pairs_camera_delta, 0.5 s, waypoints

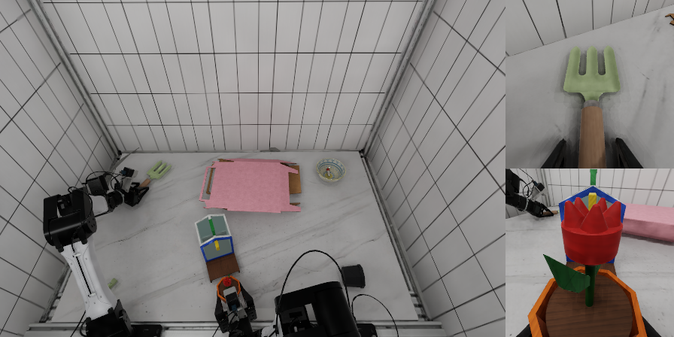R -68 362 782, -35 -59 73, 93 -29 21, 62. L -466 81 1110, 39 -28 88, 89 34 -29, 45. Camera 898, -1 -66 -75

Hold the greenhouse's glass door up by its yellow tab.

R: position x=+5 y=+0 z=+2 rotation rx=+1.4 ry=+1.4 rz=-0.2 grip=-40 | L: position x=+5 y=-21 z=-35 rotation rx=+1.1 ry=+1.3 rz=+0.5 grip=+1
